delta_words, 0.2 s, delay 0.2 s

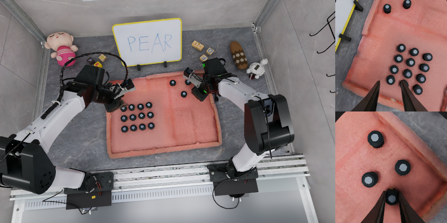R 131 801 358, -32 91 26, 63 0 77, 28. L -188 730 283, 43 88 20, 43 -1 -90, 45. Camera 827, 0 95 30, 100 0 0

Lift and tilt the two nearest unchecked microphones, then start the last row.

R right 11 up 49 away 6 tipaway 4 cw 1 tipleft 3 close 10 L right 120 up 8 away 32 tipnear 1 ccw 5 tipleft 1 open 3
